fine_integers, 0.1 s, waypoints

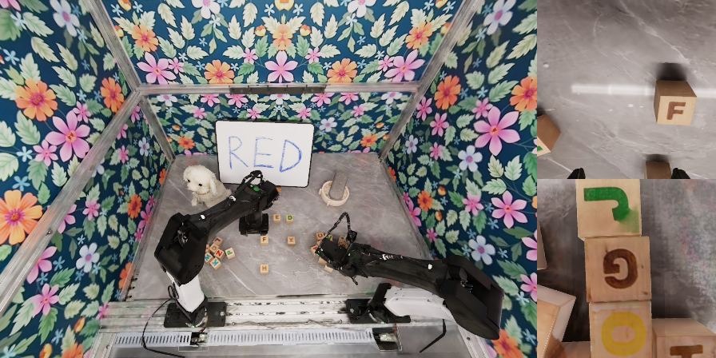R 166 -216 27, 37 -21 -90, -44 -90 3, 0. L 249 112 102, -5 4 -100, 2 -100 -4, 49. Camera -100 61 875, 62 -1 -79, -2 -100 0
16585,-21634,2698,28762,-6497,6320,0,24879,11211,10189,-30966,-285,732,4921

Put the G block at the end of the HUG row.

16566,-21327,3065,28924,-6490,6461,0,25024,13461,11129,-31281,222,150,5032
